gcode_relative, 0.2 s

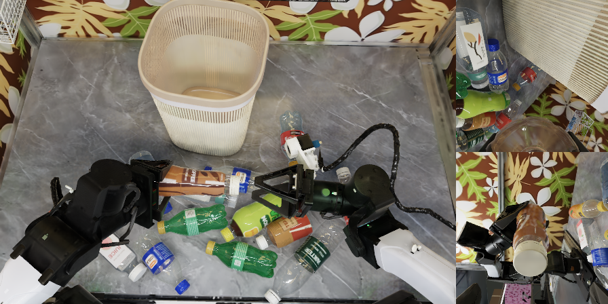R 219 -38 232, 10 99 -1, 6 -2 -100, 86. L 241 134 227, 65 -48 -59, 65 -7 76, 56. Camera -20 20 912, 42 0 -91, 2 -100 1

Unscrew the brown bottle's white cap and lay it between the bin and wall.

T1 G91 G1 X2.9 Y6.7 Z0.5 A-0.4 B0.0 C-0.5 S85.6
T2 G91 G1 X0.1 Y0.0 Z0.4 A0.0 B0.0 C0.0 S15.5
